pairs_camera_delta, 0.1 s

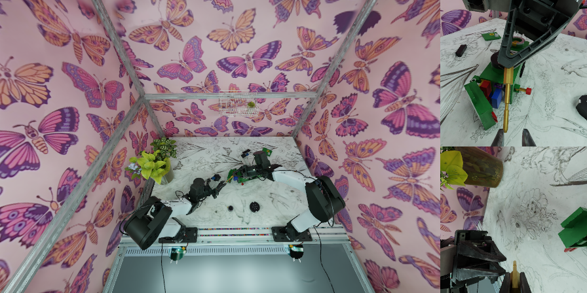R 89 167 825, -88 25 40, 47 31 83, 10. L 22 219 812, 83 -20 52, 52 63 -58, 17. Camera 889, 0 -65 -76

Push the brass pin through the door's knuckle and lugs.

R: position x=+2 y=-26 z=-5 rotation rx=+7.7 ry=+6.1 rz=-8.9 grip=-10 | L: position x=+1 y=-14 z=+19 rotation rx=-9.7 ry=+1.0 rz=-7.9 grip=+1
